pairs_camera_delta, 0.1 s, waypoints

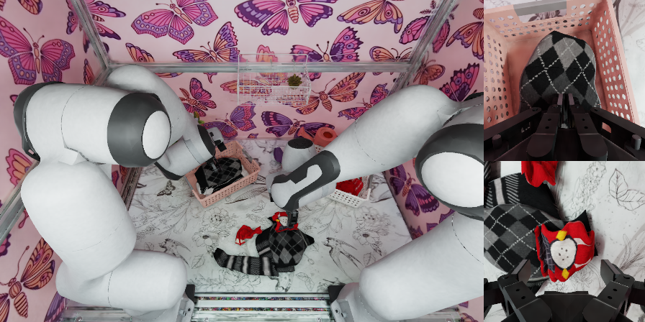R 168 197 898, 1 76 65, -5 -65 76, 85. L -97 29 1001, 31 50 81, 39 71 -59, 4. Camera 890, 0 -64 -77

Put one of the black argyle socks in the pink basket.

R: position x=+0 y=+4 z=+6 rotation rx=+0.2 ry=+0.0 rz=+0.0 grip=+1 | L: position x=+0 y=+2 z=+5 rotation rx=+0.3 ry=+0.6 rz=-0.3 grip=-4
